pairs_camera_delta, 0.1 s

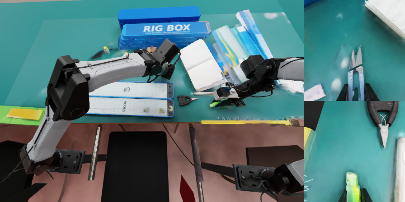R 289 10 571, -57 45 69, -20 -89 41, 20. L 74 -158 648, 32 -17 93, 87 45 -22, 24. Camera 551, -3 -38 -92

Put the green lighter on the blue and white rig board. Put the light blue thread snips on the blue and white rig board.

R: position x=+6 y=+0 z=+9 rotation rx=+1.2 ry=+2.2 rz=-1.5 grip=-20 | L: position x=-5 y=+8 z=+8 rotation rx=-1.9 ry=-0.7 rz=+1.1 grip=-24
